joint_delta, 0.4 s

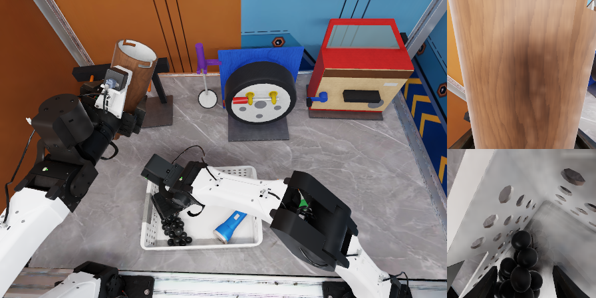R joints 64 130 102 -36 -9 30, 212 189 30, 4 44 -90, 59 -74 -33, 61. L joints -10 62 49 1 -3 26, 384 245 306, 97 -13 -21, -21 -87 -44, 83. Camera -5 -11 720, 50 7 -86, 3 -100 -6

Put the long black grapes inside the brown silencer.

R505502500503503509496 L499500501496497501459
